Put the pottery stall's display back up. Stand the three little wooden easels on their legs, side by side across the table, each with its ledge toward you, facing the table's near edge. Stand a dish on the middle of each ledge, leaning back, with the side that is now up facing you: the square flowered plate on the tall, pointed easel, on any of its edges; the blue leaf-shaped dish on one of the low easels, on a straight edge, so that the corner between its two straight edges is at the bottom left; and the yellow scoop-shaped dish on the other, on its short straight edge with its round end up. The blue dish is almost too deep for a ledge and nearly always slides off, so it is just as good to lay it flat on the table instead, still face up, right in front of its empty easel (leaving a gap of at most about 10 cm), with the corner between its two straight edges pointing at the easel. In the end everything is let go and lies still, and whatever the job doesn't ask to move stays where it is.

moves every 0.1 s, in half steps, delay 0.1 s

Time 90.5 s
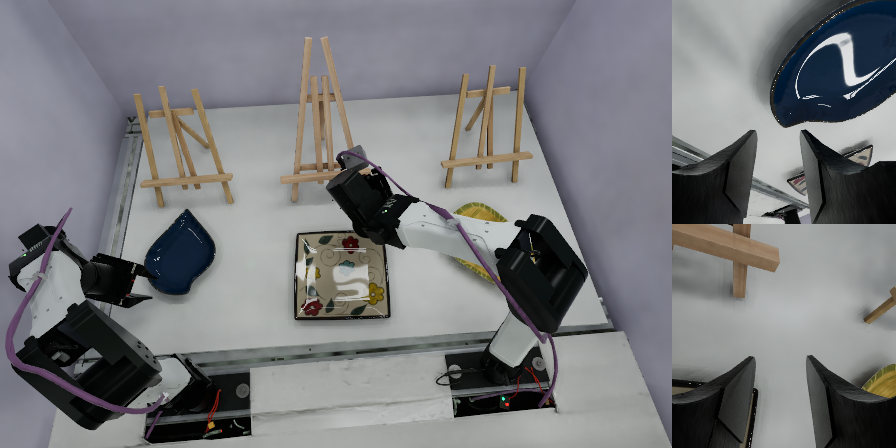C562 R522698366512558581586453521039 L394706319508596526527473592036

R640542378467496439495
R644536379467494437500
R648526383467494435500
R652520383467492433500
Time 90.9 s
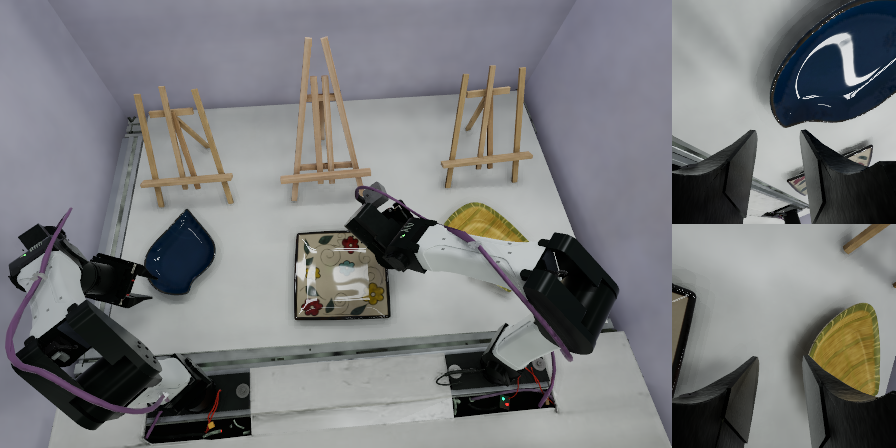C562 R541706349527565571570436532035 L394706319508596526527473592036

R647512393467492433500
R644506399469490435500
R618498421474492444500
R595492439479492454500
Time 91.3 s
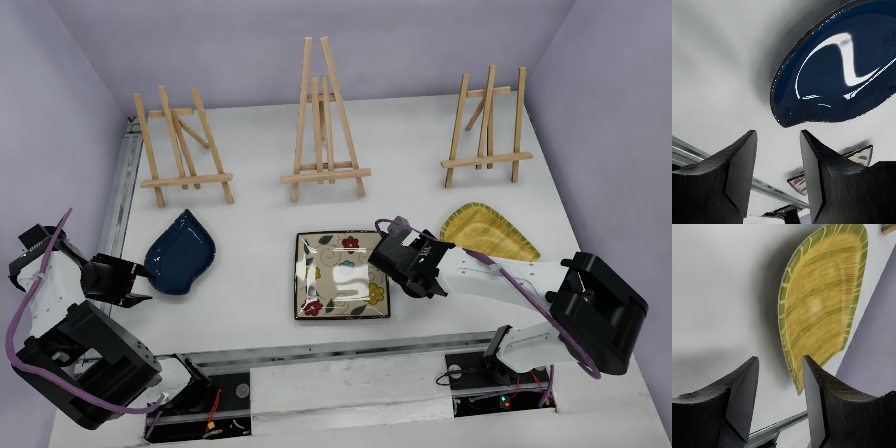C562 R561709334541565564550426544035 L394706319508596526527473592036

R561488465487494467500
R538490479492496477500
R525490488493498483500
R519490491495498486500
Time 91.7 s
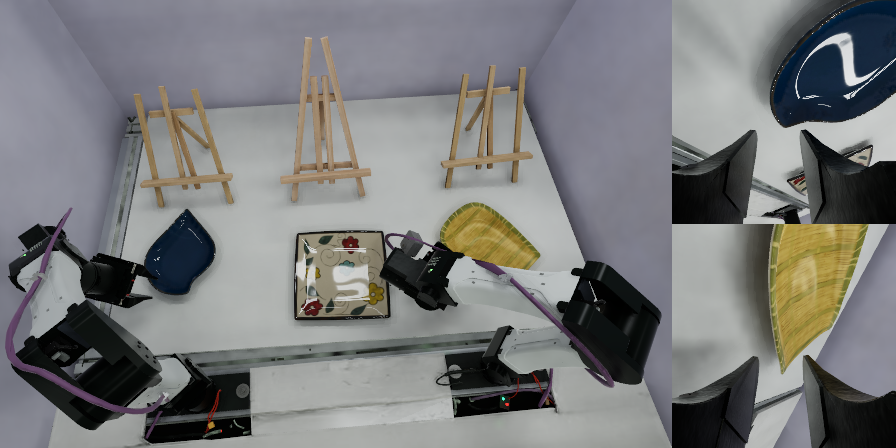C562 R566708330545564562543424548035 L394706319508596526527473592036

R519490491495498486500
R517490491497498488500
R517492493497498488500
R515492493497498488500
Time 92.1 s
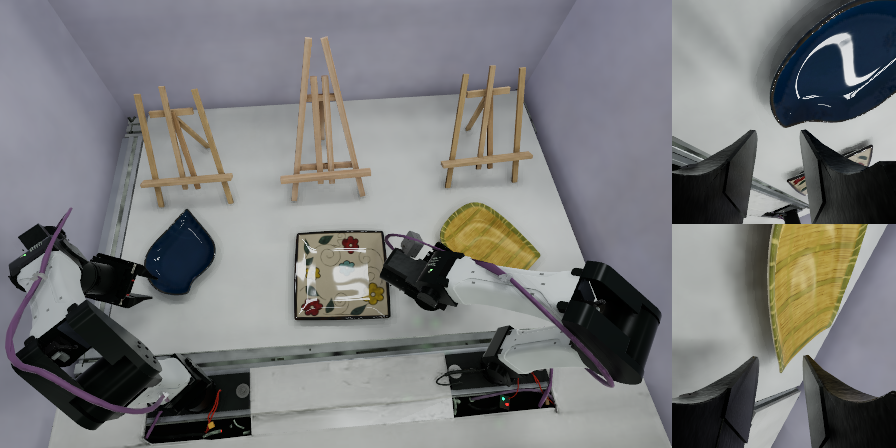C562 R566708330546564562542423548035 L394706319508596526527473592036

R517492493497498488500
R517492493497498488500
R517492493495498488500
R517492493495498488500
R517492491495498488500
R515492491497498488500
R515492491497498488500
R515492493497498488500
R517492493495500490500
R517494493495500490500
R517494493495500490500
R517494493495500490500
R517494493497500490500
R517494493497500490500
R517494493497500490500
R517494493495500490500
R517494493495500490500
R515494493497500490500
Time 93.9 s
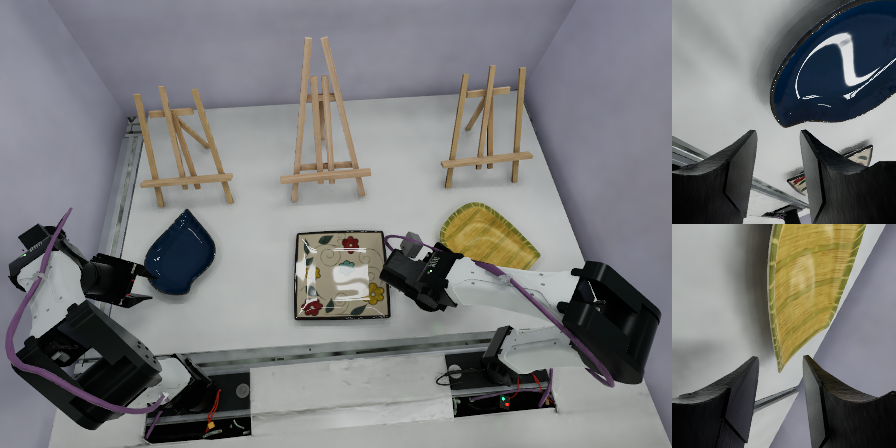C562 R566708330546564562542423548035 L394706319508596526527473592036

R515494493497500490500
R512494495497500490500
R514494495497500492500
R512494495497500492500
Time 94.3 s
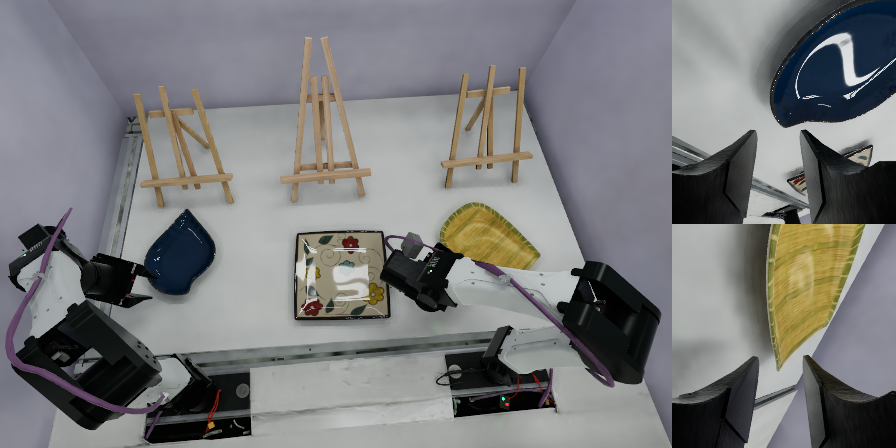C562 R567708330546563562541423549035 L394706319508596526527473592036

R512496495497500492500
R510496495497500492500
R512496495497500492500
R512496495497500492500
R512496495497500492500
R510500499497500492500
R510504501497500492500
R509516509498500494500
R509528517498500494500
R508536525
R505538533
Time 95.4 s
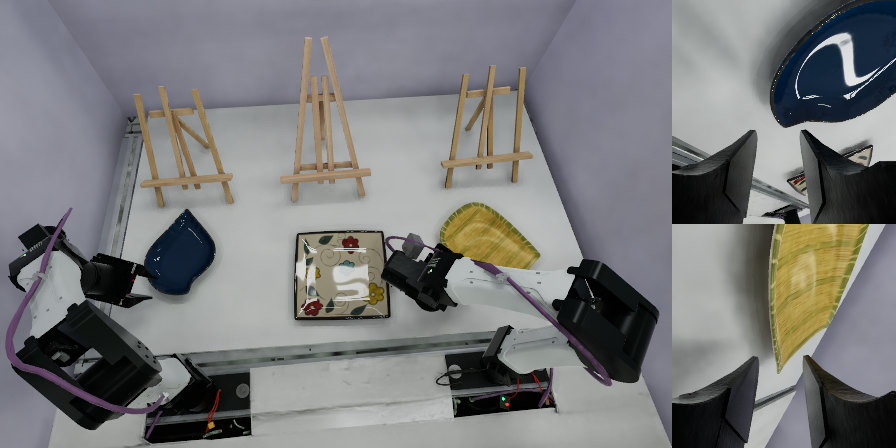C562 R568711331548563561539422549035 L394706319508596526527473592036

R505530535
R509522537
R511514535
R513512535
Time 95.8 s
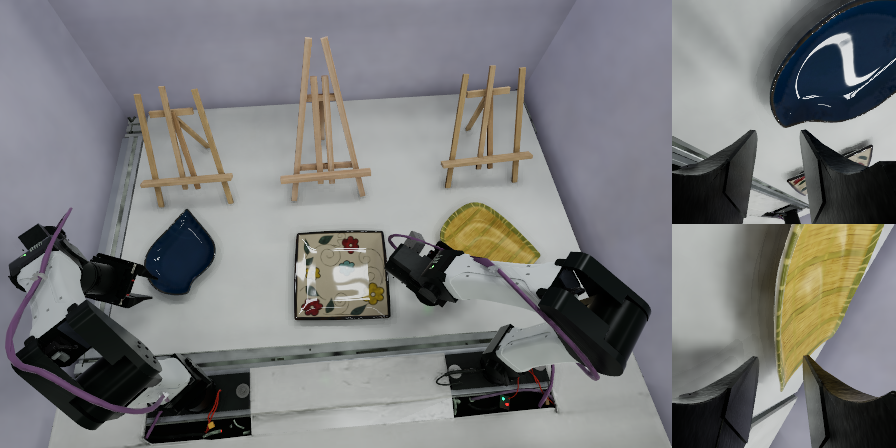C562 R571715335549563560539422549035 L394706319508596526527473592036

R511510533
R510508531
R506506527
R502506520
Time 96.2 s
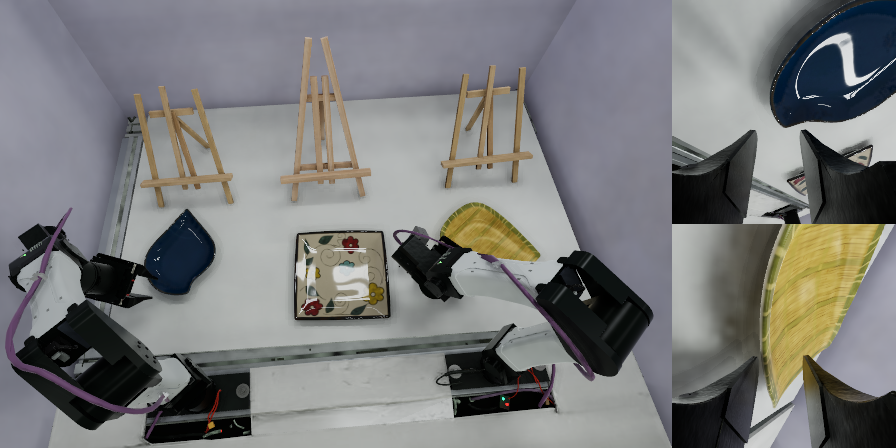C562 R573716339549562561538422549035 L394706319508596526527473592036

R499504514
R497504510
R498504506500498502465
R498504504500500502465
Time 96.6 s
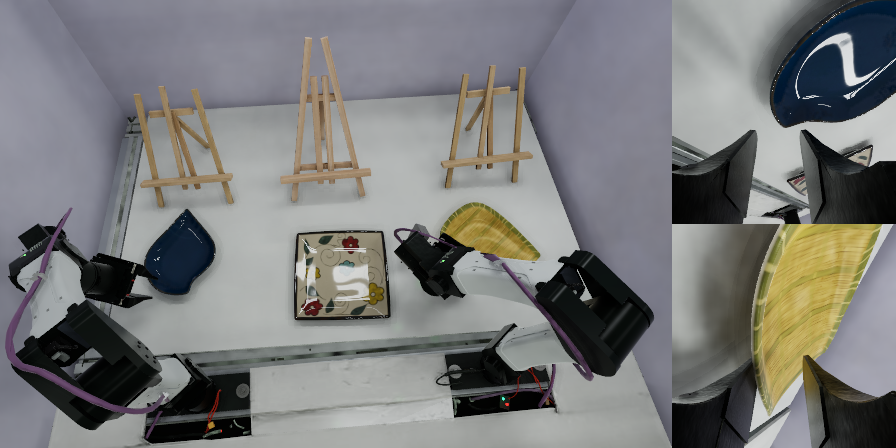C562 R573716340549562562538422549024 L394706319508596526527473592036

R498504502500500502476
R498504502500500502493
R498504502500500502493
R498504504500500502493
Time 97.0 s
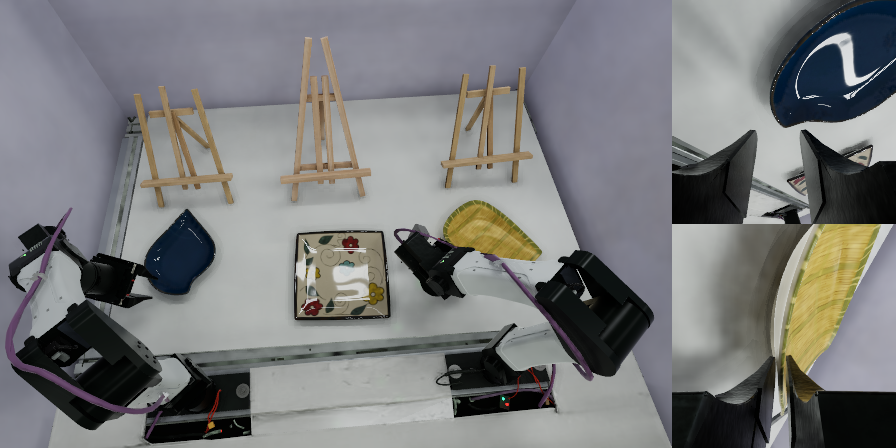C562 R573716340549562562538421549008 L394706319508596526527473592036

R498494500504500500493
R496486496506500498493
R494466496515502493493
R496444496523504490493
R492422519535512491493
R488402549544522495493
R487394591556532506493
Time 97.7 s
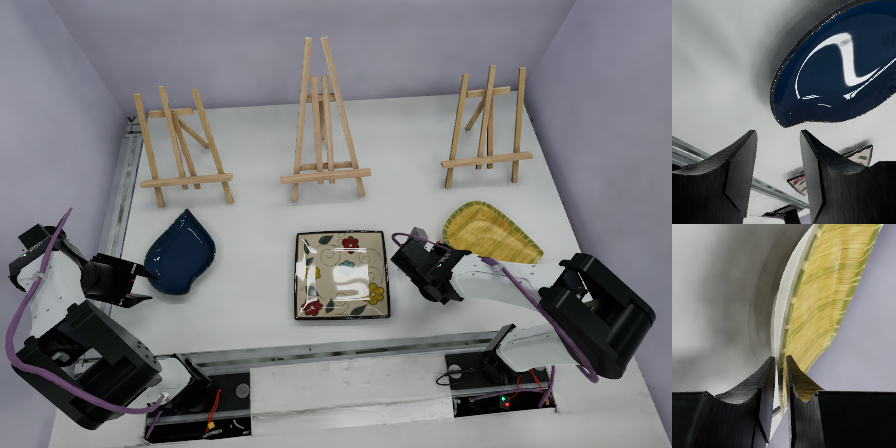C562 R572711339551557564537418544008 L394706319508596526527473592036

R487396617559538513493
R502404631561542517493
R505406639563540521493
R505402645566538525493
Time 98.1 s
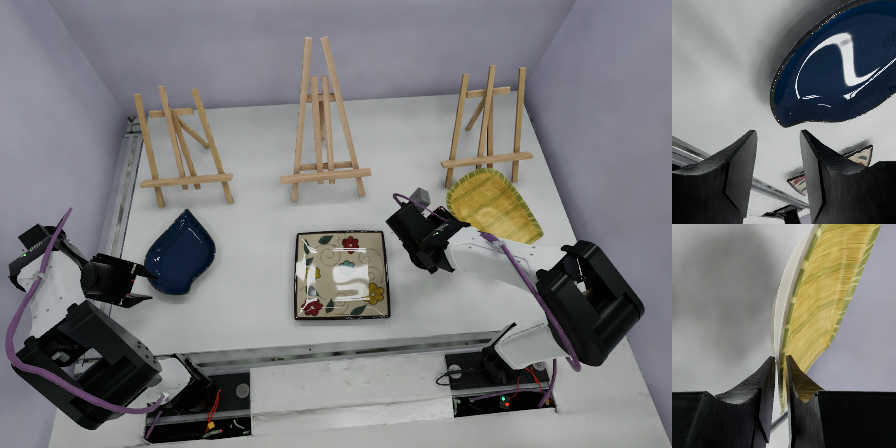C562 R570700356558548566551415517008 L394706319508596526527473592036

R508396649568536525493
R510394651570534526493
R514392652570532526493
R518392650572530526493
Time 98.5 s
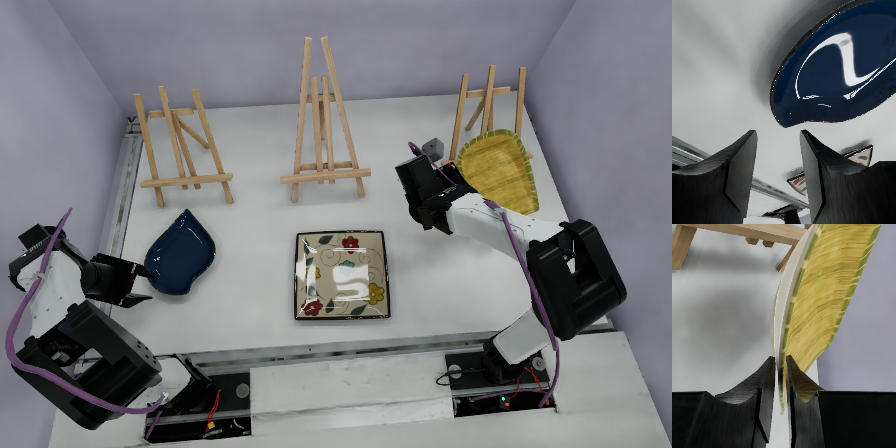C562 R572690377563538568563424485008 L394706319508596526527473592036

R520390650574528528493
R521394640574524526493
R520396632572522526493
R514410605561516521493
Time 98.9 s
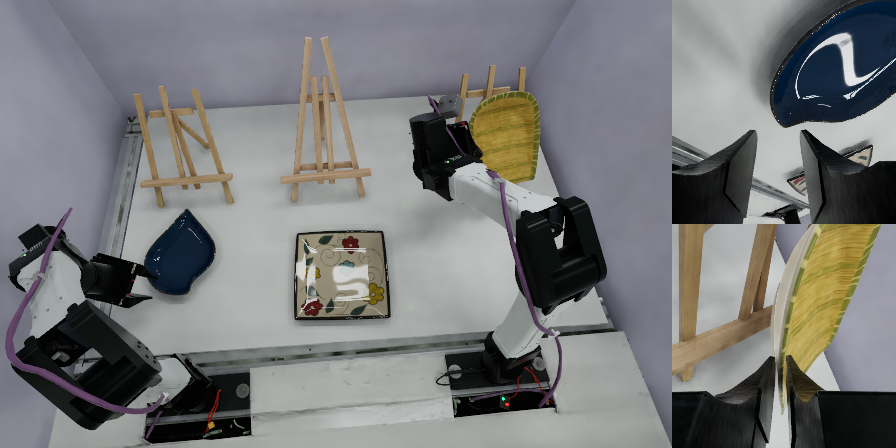C562 R575680397567527569568440458008 L394706319508596526527473592036

R511418585553512518493
R506436553539508513493
R503448534529506508493
R500456524523504508493
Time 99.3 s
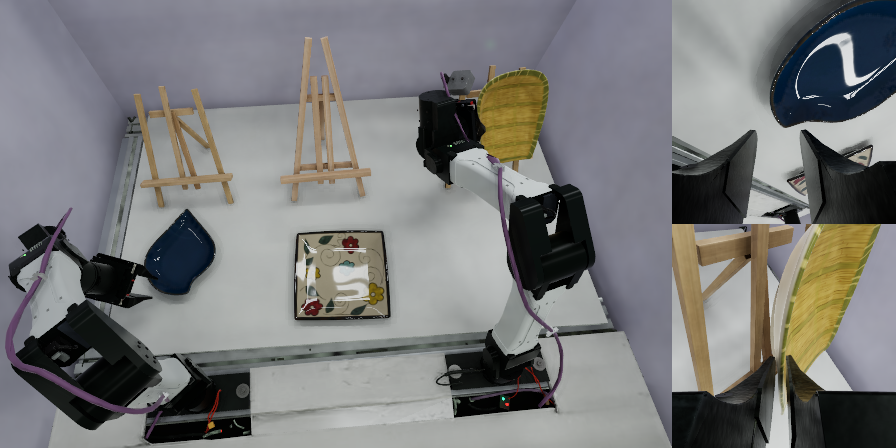C562 R576675405568521570569450448008 L394706319508596526527473592036

R500460522522504506493
R500460522520504506493
R500460522520504506493
R500460520520504506493
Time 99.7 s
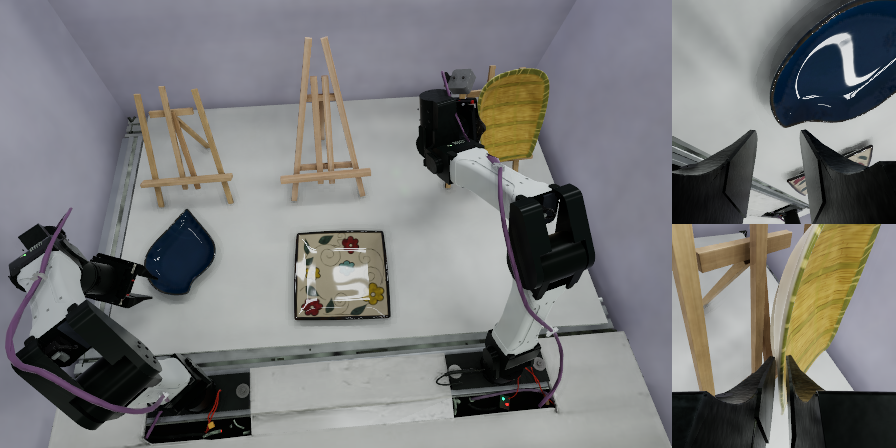C562 R576675405568521570569450448008 L394706319508596526527473592036

R500460520520504506493
R501460518520504506493
R501462518520504506493
R500462520520504506493
R500462520520504506493
R500462520520504506493
R501462518518502505493
R501462518518502505493
R501462518518502505493
R501462518518502505493
R501462518518502505493
R501464518518502505493
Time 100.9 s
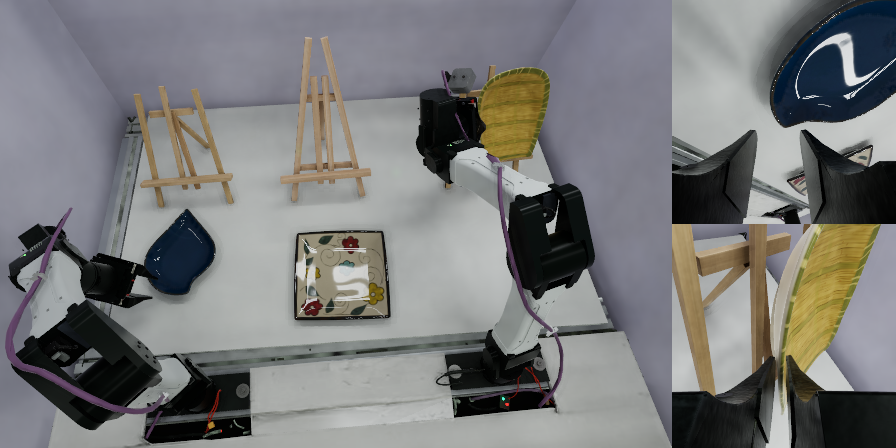C562 R576673406568520570569452446008 L394706319508596526527473592036

R501472514514502503493
R499486508508502503493
R500496502
hold
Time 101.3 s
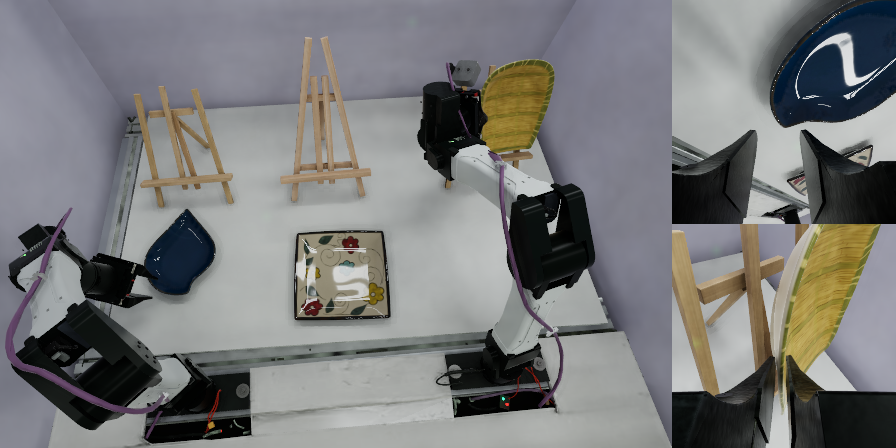C562 R576670407569517571570457443008 L394706319508596526527473592036

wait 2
R498502504
R495504508
R493510513498496502493
R488514519496492504493
R486518523496490506493
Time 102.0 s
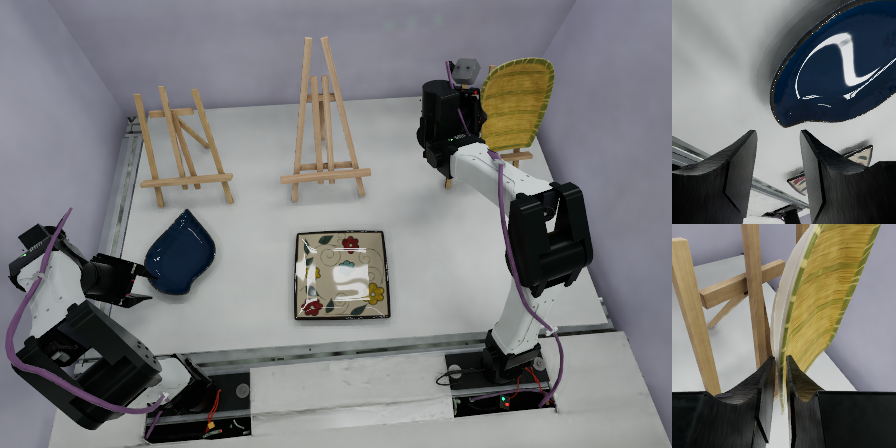C562 R576670408569517570569457442008 L394706319508596526527473592036

R482520527495488508493
R482520523496488506493
R484522519494488506493
R487518511494490504493
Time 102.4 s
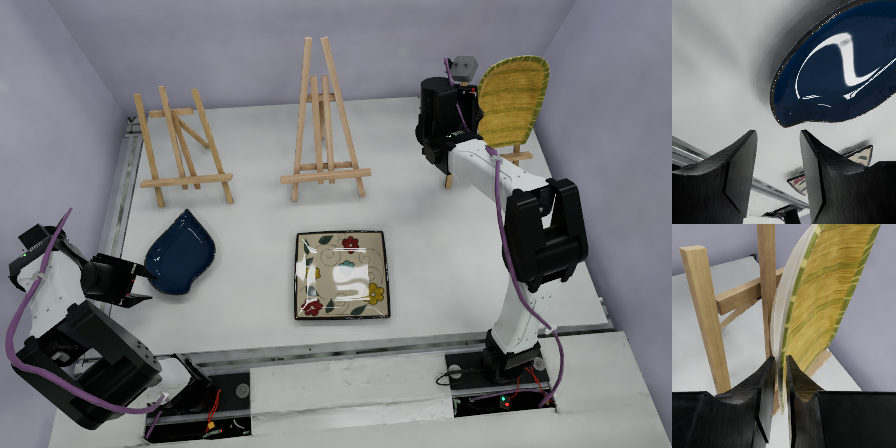C562 R574671411567518572572458444008 L394706319508596526527473592036

R489514509496492504493
R492512503496492504493
R494516502496494502493
R494522498496494502493
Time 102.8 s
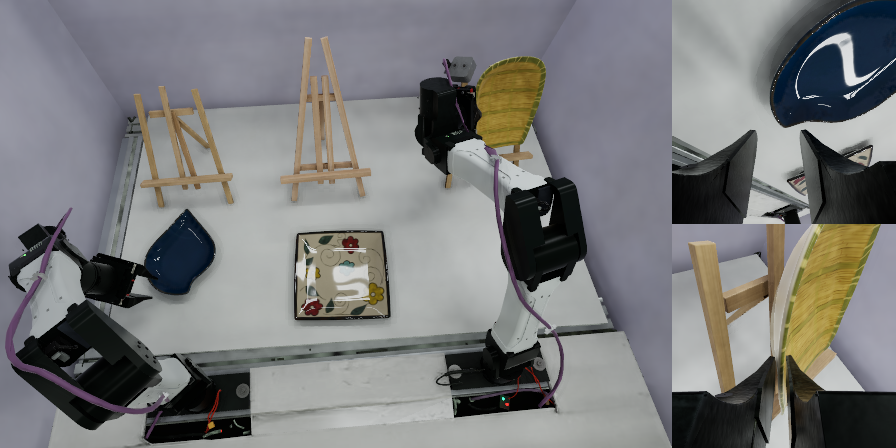C562 R574672412566519573573458445008 L394706319508596526527473592036

R496530494496494502493
R497536490496494502493
R497540488496494502493
R497534488498494502493
R495528490500494504493
